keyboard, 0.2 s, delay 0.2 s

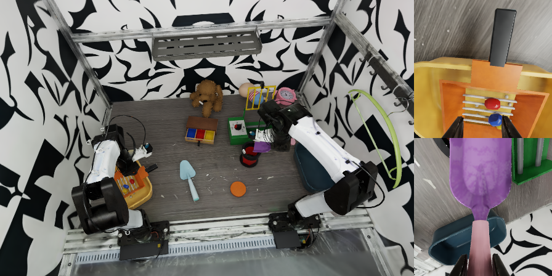R 278 720 455, 28 92 27, 18 -33 93, 23. L -332 820 393, -1 100 7, 62 6 -78, 35. Camera 940, -2 83 56, 100 2 0

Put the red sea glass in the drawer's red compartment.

R> x23 L> a5 s3 k1 e1
